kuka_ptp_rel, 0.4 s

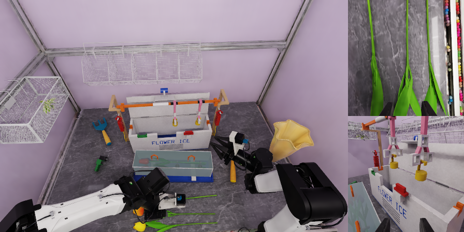R joints 0 95 21 82 -52 6, 344 -177 187, 62 78 9, 78 -62 0, 35. L joints -55 79 46 -37 14 35, 127 41 71, -2 -41 -91, -100 5 0, 33. Camera -62 11 809, 67 -3 -74, -5 -100 -1

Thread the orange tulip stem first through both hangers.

R: GRIP(36.4)
L: PTP_REL {A1 -1.20, A2 1.84, A3 -1.41, A4 3.66, A5 -0.62, A6 -0.89}
L: GRIP(25.7)
